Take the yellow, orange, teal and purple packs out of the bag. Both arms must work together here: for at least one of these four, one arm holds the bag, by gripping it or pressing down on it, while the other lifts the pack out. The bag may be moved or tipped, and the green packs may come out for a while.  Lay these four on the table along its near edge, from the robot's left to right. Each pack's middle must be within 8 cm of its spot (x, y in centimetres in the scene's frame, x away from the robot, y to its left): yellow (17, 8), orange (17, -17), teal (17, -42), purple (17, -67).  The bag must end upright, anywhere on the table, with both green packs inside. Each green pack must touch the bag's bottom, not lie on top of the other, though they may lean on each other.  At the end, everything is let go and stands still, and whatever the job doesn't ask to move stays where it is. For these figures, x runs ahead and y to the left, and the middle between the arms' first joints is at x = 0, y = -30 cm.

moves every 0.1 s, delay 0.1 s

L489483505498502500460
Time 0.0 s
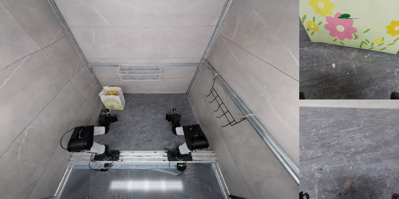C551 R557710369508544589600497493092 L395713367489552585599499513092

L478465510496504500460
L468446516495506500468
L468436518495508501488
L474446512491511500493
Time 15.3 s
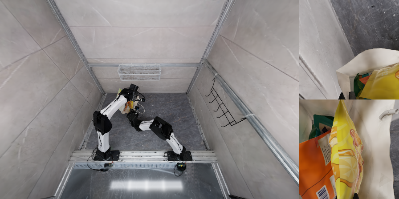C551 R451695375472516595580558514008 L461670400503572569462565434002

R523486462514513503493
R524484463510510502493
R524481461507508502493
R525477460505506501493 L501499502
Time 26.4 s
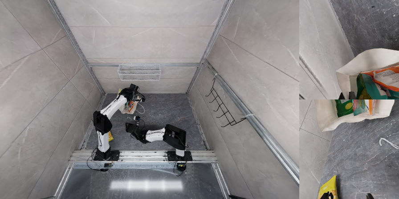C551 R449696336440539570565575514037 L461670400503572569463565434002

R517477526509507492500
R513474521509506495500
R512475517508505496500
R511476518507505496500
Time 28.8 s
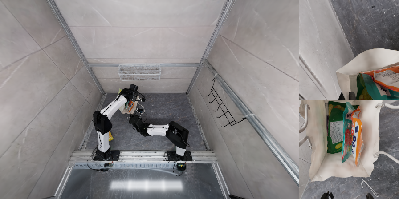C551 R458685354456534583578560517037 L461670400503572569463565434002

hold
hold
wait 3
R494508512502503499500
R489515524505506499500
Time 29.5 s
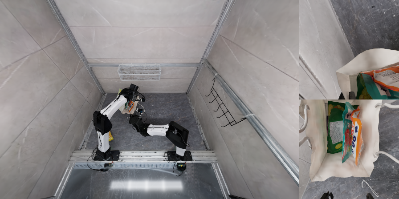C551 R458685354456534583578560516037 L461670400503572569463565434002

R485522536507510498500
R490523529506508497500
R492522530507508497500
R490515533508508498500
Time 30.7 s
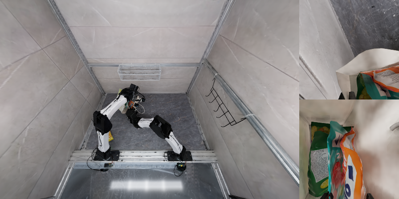C551 R449693382473522594580559509037 L461670400503572569463565434002

R493519504499496495463
R493517501499496496483
R494517501499496496488
R494516501499496496488
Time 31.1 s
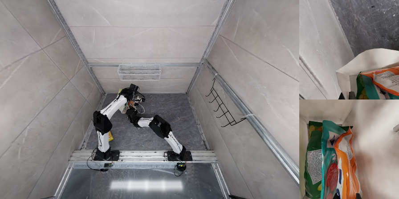C551 R449694383473523594581558509013 L461670400503572569462565434002

R494516501499496497488
R502511488500498497490
R510505475502500498490
R511504475 L500497499
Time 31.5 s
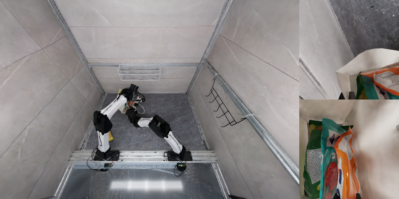C551 R449695383473522594581558510013 L461671400503573568462564433002

R517496468502501497490 L499497500
R520491461502502496490 L499496501
R518491462501502496490 L498496501
R517490459500500495490 L498496502
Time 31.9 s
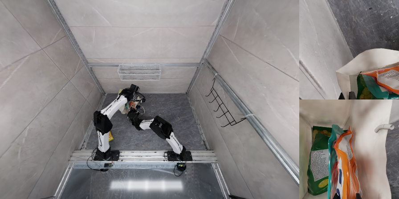C551 R454693378474517595580560511013 L462671399503573568462564433002

R517488457499498496490 L498496502
R518487456498497497490 L499496501
R518485454498496497490 L499496501
R517485455498495498490 L499496501
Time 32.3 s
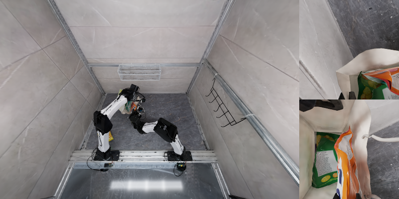C551 R460689368475517595580559511013 L462671399503573568462564433002

R517486458498496499490 L499497501
R512488469498497500490 L499496501
R512488475 L499497501
R514488479499499501490 L500497500
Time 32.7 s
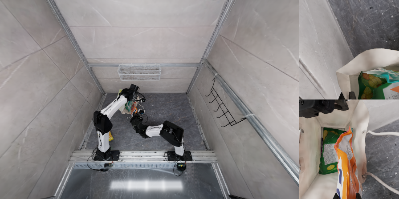C551 R463685358471518594581557514013 L461671400503573568462564433003

R516488478 L500498499
R514486480
R513486483500501503490
R513487486500501504490 L499499498
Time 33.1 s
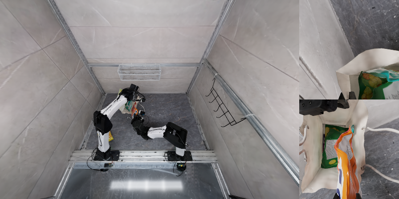C551 R465684354469520593582556516013 L462671400503572569463565434003

R514487487500502504490 L499500498
R514486487500502504490 L499500498
R513485488500502504490 L499500498
R513486489501503504490 L499500498
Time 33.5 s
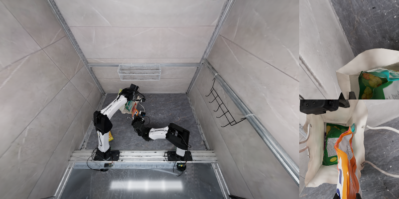C551 R466683351467521592581556516013 L462671400503572569463565434003

R512487492501503504490 L499500498
R512489494501503504490 L499500498
R511489495501504504490 L499500498
R511488496501504504490 L499500498
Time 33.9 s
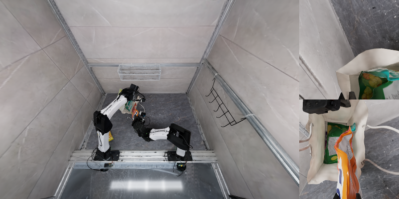C551 R467683349467521592581556517013 L462671400503572569463565434003

R511488496501504505490 L499500498
R511488496501503505490 L499501498
R509489497501503504490 L499502498
R506492498501502503490 L499503499
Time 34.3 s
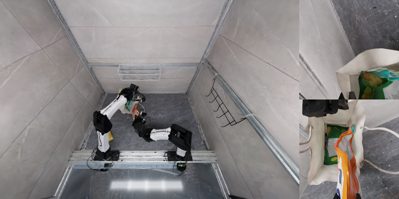C551 R468681349468520593580557516013 L462670400503572569463565434003

R502497499 L500503499
L500503499
L500503499
L500502500
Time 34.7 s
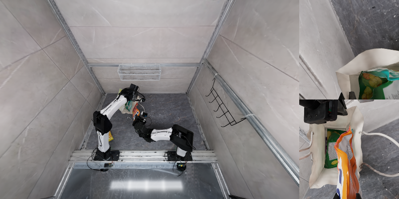C551 R470679348469519593580558515013 L461670400503572569463565434003

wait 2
R498508493495496505490
R498517485490493509490
R496523478485490513490
R494524475483487515490
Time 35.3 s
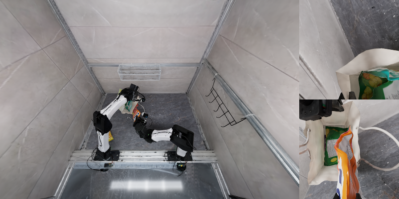C551 R470683346467521592577563513013 L461670400503572569463565434002

R492525474481486516490
R492527473481486516490
R491528472480485516490 L503503500505500501498
R490527471480485516490 L506505499510500503498
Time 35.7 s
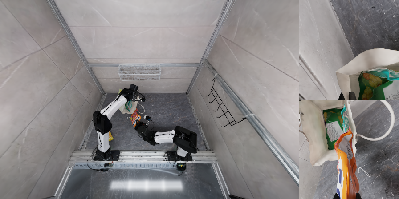C551 R470691339454529584565575510013 L461670400503572569463565434002

R489524472481485518490 L508506499515500504498
R488519472481485520490 L511502501518500503498
R487517472482485521490 L514500505521501501498
R487516472482485521490 L515498508523502499498
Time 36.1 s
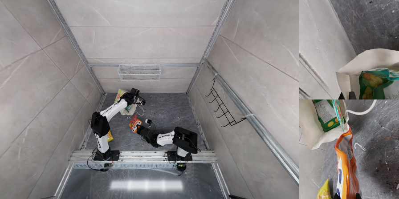C551 R470701331441537571554584501013 L461675397498566575458568440003

R486518473483486519490 L515498509523503497498
R486522474483487517490 L517496509524504495498
R485525476486488515490 L519493509524505494498
R486522479488490514490 L520490508523506493498
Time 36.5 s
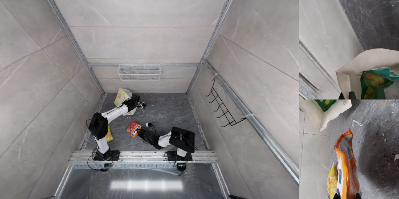C551 R469708324428537559541591491013 L463680397498552585455575453003

R486514484492491512490 L519487507519506493498
R487507487495493511490 L518482506518506492498
R488506489497494508490 L517481505516506493498
R490509489497495506490 L516482504515506494498
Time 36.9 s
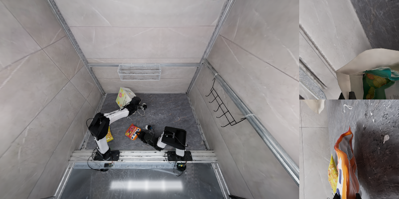C551 R467715320423536552533593486013 L465681397501541591455582464002

R492510490497495505490 L515482503514506495498
R493510491498495504490 L515482503513506495498
R495509493498495503490 L514483503511506495498
R495510492498495502490 L515482502513506495498
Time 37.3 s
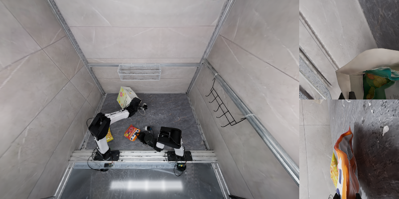C551 R465717319420533551529595484012 L466681397503534594455585471002

R495512491498495501490 L516482502515507495498
R495514491498496501490 L518482501517508495498
R496513492498496500526 L517483502514508496498
R497512493498496499526 L516483502512507496498
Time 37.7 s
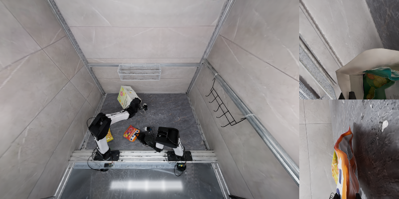C551 R464718318419530549526595484014 L467680397505528596456587478002

R498511495499496498521 L515485503510506496498
R498510495499496498500 L514489502508506496498
R498510495499496498500 L513492501506506496498
R498510495499497498500 L513494501506506497498
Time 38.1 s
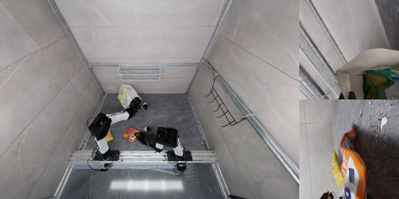C551 R464718317418530549525595484037 L468677397506523597456588482002

R499509496499497498500 L513494501505506497498
R499505498 L512494502505505497498
R498501499 L509495502504504497498
L505497502503502498498
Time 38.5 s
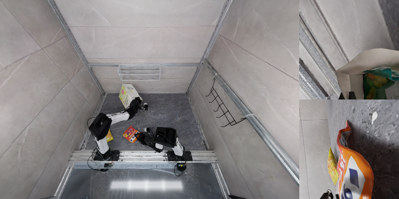C551 R464721316417532546527595483037 L470676397511520597457589486002

L501499502
hold
hold
hold
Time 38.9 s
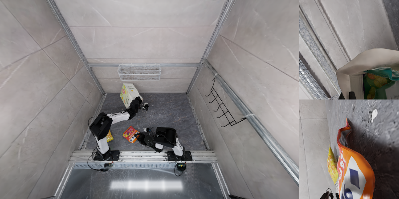C551 R464721316417532545528595483037 L471675398513518598458590489002

hold
hold
R513497493 L496504500494498501498
R526495486 L494506501490496502498
R528495486 L494506501489496502498
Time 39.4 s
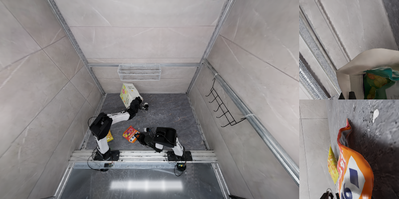C551 R465721315417533545528594483037 L471676397512519597457590488002

R524484490503502500500 L492501502487494502498
R519475497506504501500 L490495503486493501498
R514470508511507496500 L487491503484492502498
R509473517514509490500 L484491502482491502498
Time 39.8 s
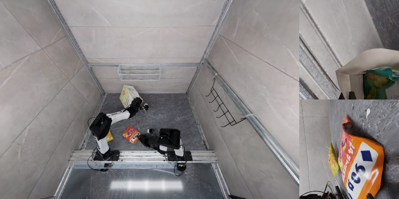C551 R471716312417531546528595486037 L471679398510531594455586476002

R504477525516511484500 L479493501480490503498
R501481528517512480500 L476495499478490504498
R503486530517513478500 L476499498477491505498
R505488531517513477500 L476504495475492505498
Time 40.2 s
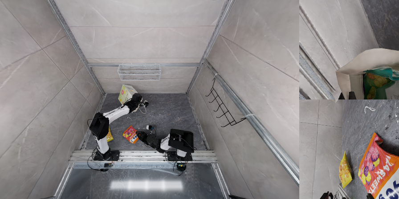C551 R469703318422526557531595500037 L469672400505543590457582463002

R504491534518513477500 L479512492479493505498
R502488538518514478500 L482515489483494505498
R499491543518514479500 L483516488488495505498
R497497546518513479500 L485512491491495504498
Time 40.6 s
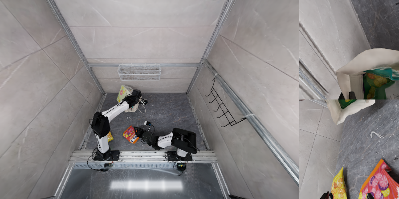C551 R466696327432525569546588513037 L467672401503555584456576452002

R501507536513510482500 L487505494494495503498
R500510535512510483500 L487503496495495503498
R497505535511509486500 L487502496496495503498
R493501537512509489500 L488502497496496503498
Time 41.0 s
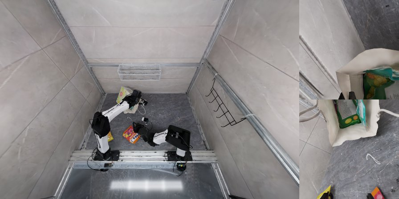C551 R463696338442525578560577520037 L467673400502558581456574448002

R498498528509507492500 L490503497497497504498
R500498523508506494500 L493503497498497503498
R500497520507506495500 L496503498499498503498
R498497522507506495500 L498502499
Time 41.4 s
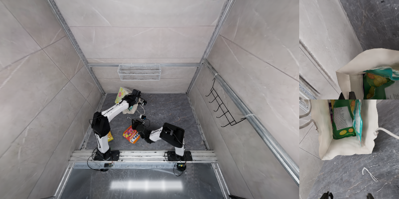C551 R460697346447522582567570524037 L464674399498560580456571445003

R499499520505506495500
R501499517504505496500
R502499515504505497500
R503500514503505497500 L502499500
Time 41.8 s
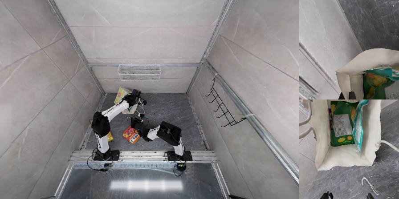C551 R458696351450520584570566526037 L464674399496561580456570444003

R502501514503505497500 L502499500
R502500514503505498500
R503500512502505498500
R504500509501504499500
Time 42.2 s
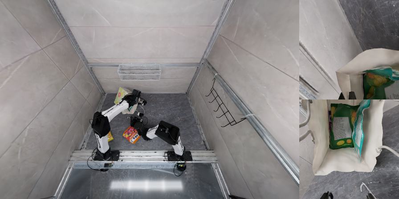C551 R457696354452518586572564527037 L464674399496560580456571444003

R505499507501504499500
R505500506500503499500
R506500506500503499500
R505501505500503500500
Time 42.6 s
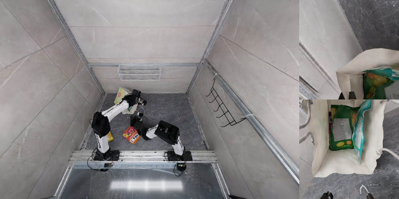C551 R457696355452518586573563528037 L464674399496560580456571444003

R505501504500503500500
R503501502
R501501501
hold
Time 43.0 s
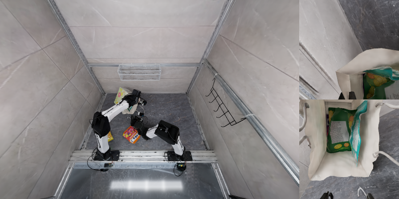C551 R458696356455517587574562526037 L464674399496560580456571444003

hold
hold
hold
hold
R494505513500501500488
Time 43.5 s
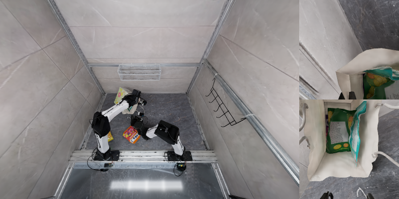C551 R458696356455517588574562526037 L464674399496560580456571444003

R489510526500501500488
R487512532500502500493
R486514533
R483513531500499500500
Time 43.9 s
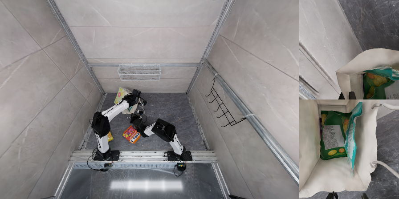C551 R456699365459517590574563522026 L464674399496560580456571444003

R482512528
R482514528
R482514528499497497500
R481512526499497497500
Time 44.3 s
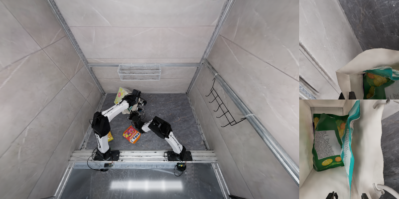C551 R452702376461514591573565521026 L464674399496560580456570444003

R482512524499497496500
R483512521498496496500
R483512522498496495500
R487513517497496495500
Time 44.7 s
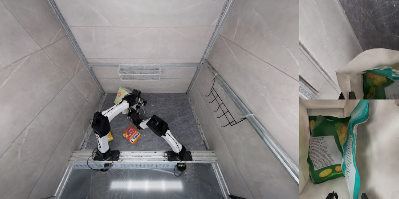C551 R447702385461512591572566522026 L464674399496560580456571445002

R491515513497496494500
R495519506496496493474 L500501498
R496520502496496493474 L500501498
R496518498496496494490 L500501498
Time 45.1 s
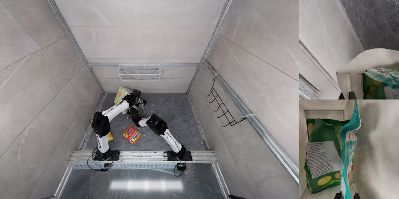C551 R445702390461512591572566522007 L464674400496559580455571445002

R496516496497496494500 L501501497
R496516496497497494500 L501500498
R496515497497497494500 L501500498
R504513484499499495497
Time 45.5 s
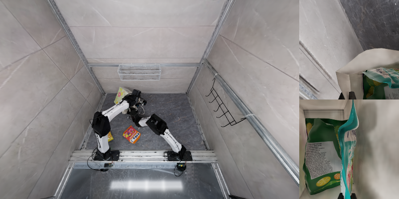C551 R445702390461513591572566522004 L463674399496560580456571445002

R512510471501500496497
R514509470501501497497 L500498500
R517501464501502497497 L498495502
R518498459501502497497 L496492505504500501498
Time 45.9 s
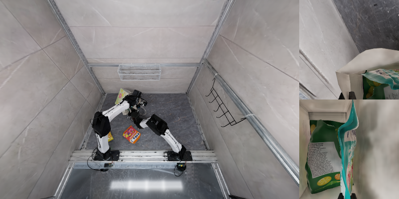C551 R448704387461511591573565523004 L465676398498563578456569443002

R518497459500501497497 L496491505504499500498
R518493457500500497497 L496492505504499500498
R517490456499498497497 L496492505504499500498
R519488453498497497497 L497492505504499500498
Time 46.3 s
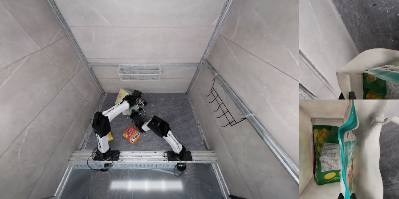C551 R456702378465510593573565521004 L465676398497563578455569443002

R519487452498497496497 L498492504504500500498
R520488453498497497497 L499492503503499499498
R520490456498497497497 L500493502503499499498
R514494466498497498497 L500495501
